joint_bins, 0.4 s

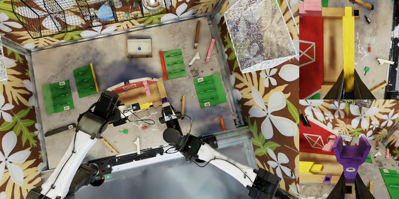R joints 50 59 22 9 45 12, 273 -155 162, 94 4 -34, 9 -99 14, 18. L joints -37 97 81 -56 19 45, 271 35 154, 4 -43 -90, -100 -9 0, 20. Camera 248 -70 867, 8 -2 -100, -21 -98 0

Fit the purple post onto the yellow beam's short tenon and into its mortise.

132 156 121 160 132 131 0 128 128 128 128 128 128 0
